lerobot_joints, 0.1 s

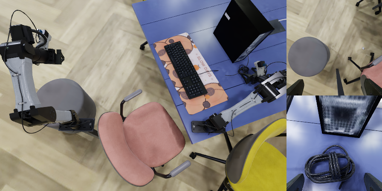R joints -57 137 95 -38 -59 -80, 377 -709 24, 77 39 -50, 47 -88 4, 90. L joints 13 76 98 -84 7 12, 271 445 304, 47 0 -88, -1 -100 0, 92. Camera -182 -13 978, 36 1 -93, 2 -100 0
{"right_j1.pos": -56.5, "right_j2.pos": 136.5, "right_j3.pos": 95.3, "right_j4.pos": -38.2, "right_j5.pos": -59.2, "right_j6.pos": -80.1, "right_grip.pos": 97, "left_j1.pos": 13.4, "left_j2.pos": 76.3, "left_j3.pos": 97.7, "left_j4.pos": -83.9, "left_j5.pos": 6.6, "left_j6.pos": 12.4, "left_grip.pos": 100}

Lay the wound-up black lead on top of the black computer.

{"right_j1.pos": -54.5, "right_j2.pos": 136.9, "right_j3.pos": 94.9, "right_j4.pos": -36.2, "right_j5.pos": -58.7, "right_j6.pos": -76.3, "right_grip.pos": 98, "left_j1.pos": 13.4, "left_j2.pos": 76.3, "left_j3.pos": 97.7, "left_j4.pos": -83.9, "left_j5.pos": 6.6, "left_j6.pos": 12.4, "left_grip.pos": 100}
